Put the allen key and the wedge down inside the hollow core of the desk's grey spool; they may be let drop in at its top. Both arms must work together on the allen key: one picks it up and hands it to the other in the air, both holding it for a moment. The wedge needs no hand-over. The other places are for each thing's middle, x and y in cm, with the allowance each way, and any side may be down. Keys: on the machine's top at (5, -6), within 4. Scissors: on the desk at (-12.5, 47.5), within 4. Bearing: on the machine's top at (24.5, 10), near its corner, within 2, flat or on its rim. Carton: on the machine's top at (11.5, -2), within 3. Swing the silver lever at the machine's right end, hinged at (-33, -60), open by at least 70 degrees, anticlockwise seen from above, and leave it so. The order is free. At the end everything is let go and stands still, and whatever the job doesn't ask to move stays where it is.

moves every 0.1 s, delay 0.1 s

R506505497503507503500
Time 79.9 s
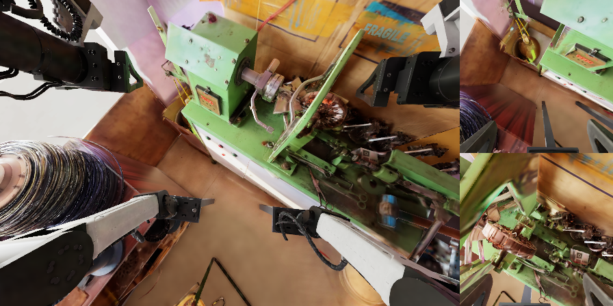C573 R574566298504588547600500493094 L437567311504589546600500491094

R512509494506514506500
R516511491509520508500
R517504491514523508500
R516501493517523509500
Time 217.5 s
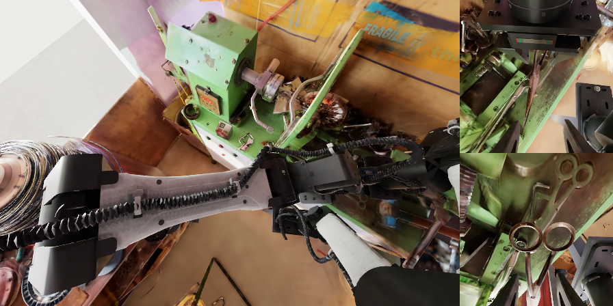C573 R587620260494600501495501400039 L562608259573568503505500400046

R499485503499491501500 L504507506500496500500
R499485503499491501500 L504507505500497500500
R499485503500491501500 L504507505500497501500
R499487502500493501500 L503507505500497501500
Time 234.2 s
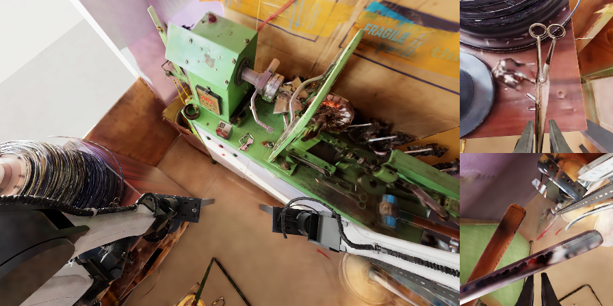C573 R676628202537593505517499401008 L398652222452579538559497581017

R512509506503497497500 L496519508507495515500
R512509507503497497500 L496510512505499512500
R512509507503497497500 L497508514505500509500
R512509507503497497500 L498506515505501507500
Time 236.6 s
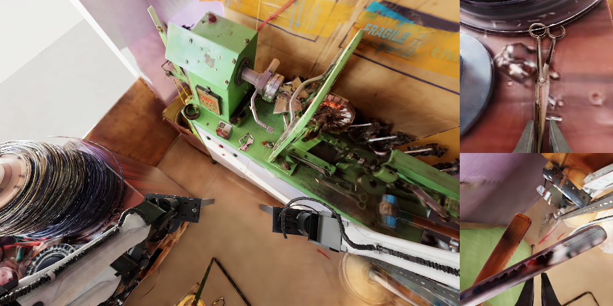C573 R680630204539592508519501402008 L396666219440572534555506583017

R499503498 L507496522509500500500
R499503498 L507496522509500500500
R499503498 L507496522509500500500
R499503498 L507496522509500500500
R499502498 L507496522509500500500
R499502498 L506496520509500500500
R498502498 L505496517508501500500
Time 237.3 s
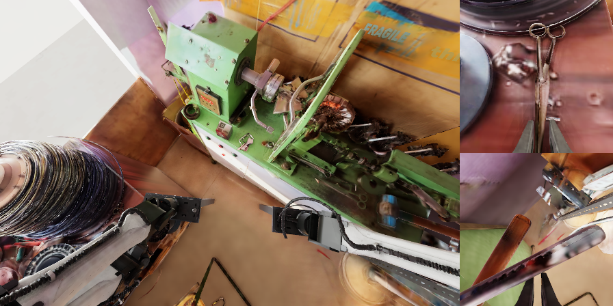C573 R680630204540591508519501402008 L396666220440572535555505584017

R498502498 L503496513506501501500
R498502498 L502496511505500501500
R498502498 L501496510505500501500
R498502498 L501496508505500500500
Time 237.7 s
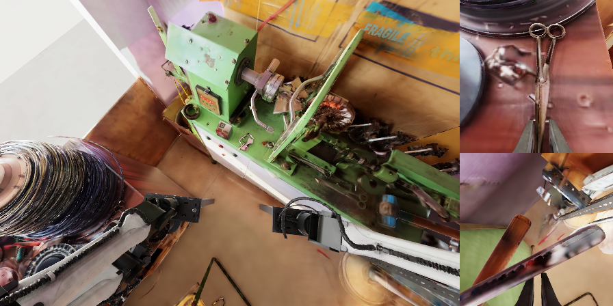C573 R680630204540591508519500402008 L397666222441571537555503583017

R498502498 L501497508505500500500
R497502499 L501497508505500500500
R497501499 L502497509505500500500
R497501499 L502497510505500500500
R497501499 L502497510505500500500
R497501499 L501497509505500500500
R497501499 L501497508505500500500
R497502499 L501497508505500500500
R497501499 L502497509505500500500
R497501499 L502497510505500500524
R497501499 L502497509505500500524
R497501499 L502497509505500500514
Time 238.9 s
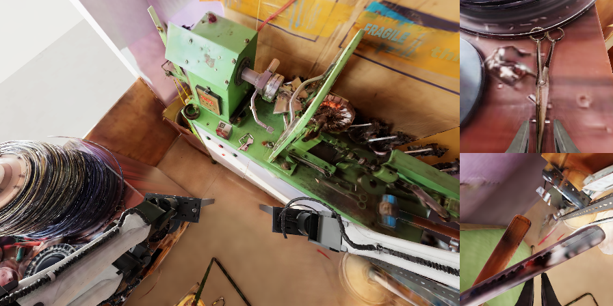C573 R680630204540591508520501402008 L397666222440571537555503583039

R497501499 L502498508504500500500
R497501499 L503498509504500499500
R498501499 L503498508504500499500
R486491494 L502482507504500499500
R475480489 L502466507504500499500
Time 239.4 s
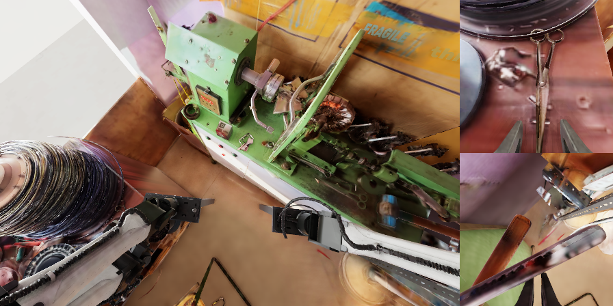C573 R680631204540591509520501402008 L397666222440571538555502583040

R464465490 L498452508502502500500
R461443489499501499500 L496448514503504499500
R461443503498503498500 L493454526505508496500
R460457519498505500500 L489460533506512494500
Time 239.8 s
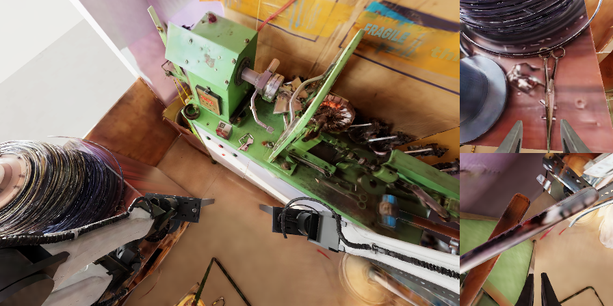C573 R672626202539592509518502402008 L395652221439571535557509581040

R458478527498506504500 L487464530505511494500
R460489531498508506505 L489469530503510493500
R463490530496510505505 L492473532502508493500
R462488527495513504500 L493475534501509493500
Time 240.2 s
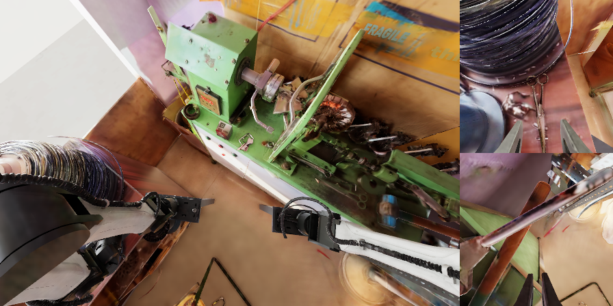C573 R661621212537592510516504401011 L390641231446571545570508571040

R473485515494512501500 L496482522501504493500
R474485513494512500500 L497484521500503493500
R471488514494513500500 L498484525499504493500
R466489520494513500500 L496481533498507494500
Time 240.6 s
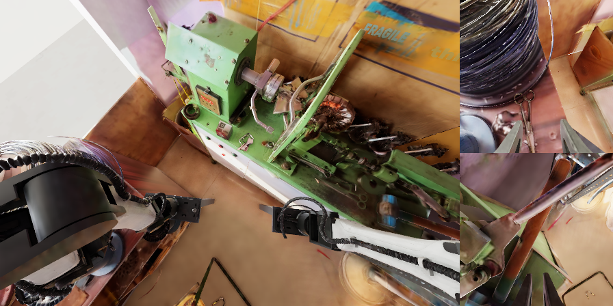C573 R652621221534594506510503401012 L388636242454572552578504563040

R475487513494511498500 L496484522498504496500
R476486511494511497506 L498486521498502496500
R472489511494512497506 L500487525498503496500
R466491518494512497500 L501485533497506497500
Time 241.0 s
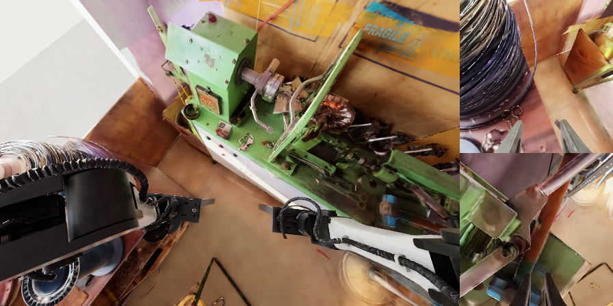C573 R642621230532595503503501400018 L389632254463573557585502553040

R476489511494510496500 L500487523498503497500
R476490508495511496500 L501488521498501497500
R472492507495511496500 L502487524498502498500
R464495513495511496500 L503484532497505499500
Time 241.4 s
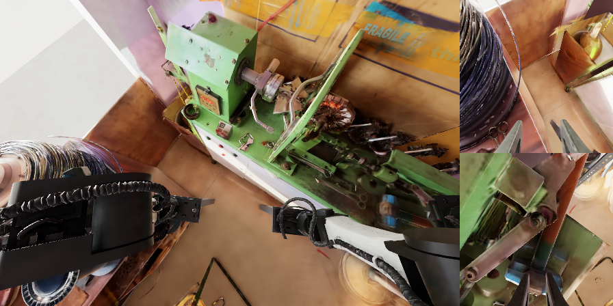C573 R634621237533594501500501400018 L391631263471574560589498546040

R474491507495510496500 L500485522497503500500
R474493505495510495500 L500485521498501501500
R471496505495510496500 L501483524498502502500
R462499511496509496500 L505481532498504503500
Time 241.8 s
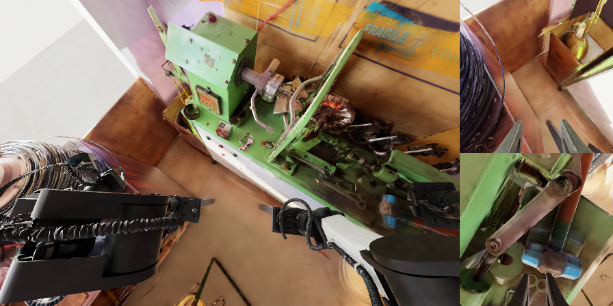C573 R626622245534594499497501400018 L396629273479575563593495536040

R473495504496509496500 L500483523499502503500
R474497503497510495500 L499482522499500504500
R472499505497511495500 L499480525500501505500
R465502511498509494500 L503476534501504506500
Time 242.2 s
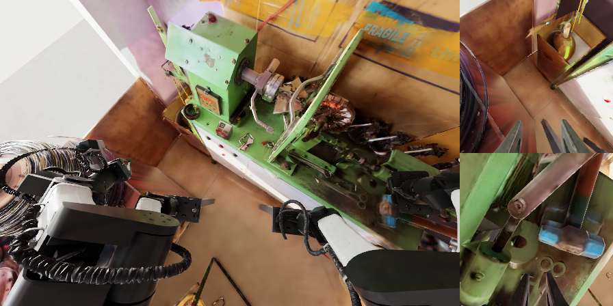C573 R616624252536593500495502400018 L402627281488576563596492527040

R476498503497509494500 L496477526502501507500
R481500500498511493500 L495476527503499508500
R483504502499511492500 L498474531503500509500
R483505505499509492500 L500472533504502510500
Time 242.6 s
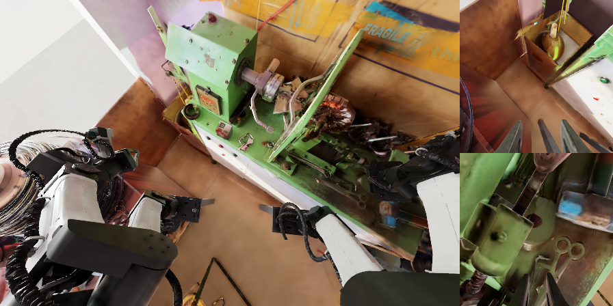C573 R605628260537593501494504400018 L410625290497577563598490517040

R493510500499508491500 L499470534505501510500
R505513495500509491500 L498470533506499510500
R508510491499508492500 L493473527506497509500
R509502493498506492500 L492473526507496509500
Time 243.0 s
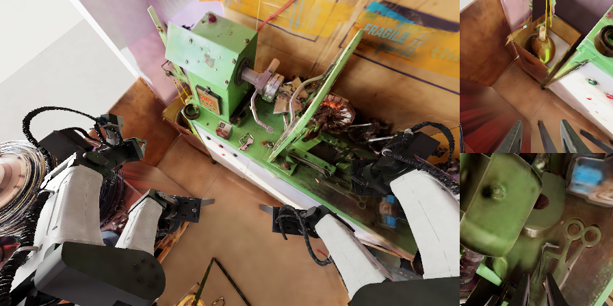C573 R601634261537593501491505401018 L416622298501577564599491508040

R511494495498505492500 L492473526507496509500
R509493493497504493500 L494472527507498509500
R507494491496504494500 L490474523508497509500
R507494491496503494500 L488476521507496508500
